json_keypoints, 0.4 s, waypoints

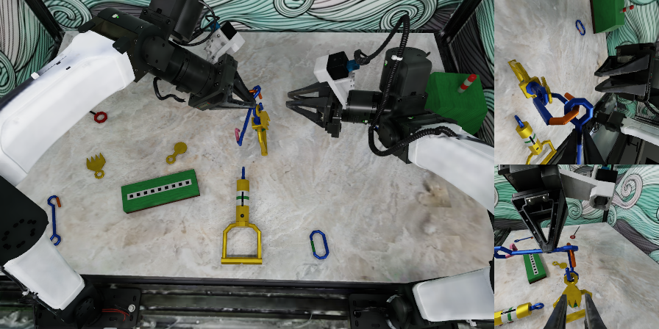R 358 -90 212, 22 96 -18, 97 -22 1, 16. L 340 -3 229, 0 -76 -65, -23 -63 74, 6. Camera -2 -18 698, 42 3 -91, 2 -100 -2
{"right": {"points": [331.3, -205.2, 234.2, 340.5, -86.2, 212.1, 375.7, -94.3, 212.6]}, "left": {"points": [340.0, 88.7, 307.3, 337.2, -10.7, 238.9, 343.1, 5.6, 219.8]}}

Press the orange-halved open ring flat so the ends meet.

{"right": {"points": [332.9, -196.8, 227.9, 337.4, -77.2, 208.0, 371.8, -83.6, 208.1]}, "left": {"points": [338.6, 85.4, 307.1, 334.3, -13.3, 238.2, 339.0, -1.0, 223.2]}}
